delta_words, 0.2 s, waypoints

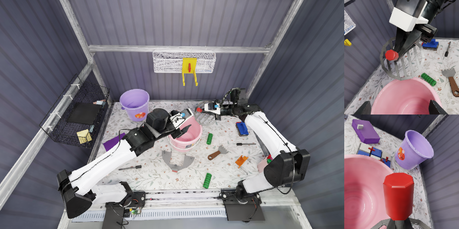R 167 562 498, -87 40 29, 4 -53 85, 8. L 62 510 397, 72 31 62, 52 35 -78, 62. Camera 878, 1 76 64, 100 -1 0

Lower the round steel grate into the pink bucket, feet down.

R left 16 up 17 near 18 tipaway 4 ccw 6 close 8 L left 2 up 7 near 1 tipaway 1 tipright 1 open 1
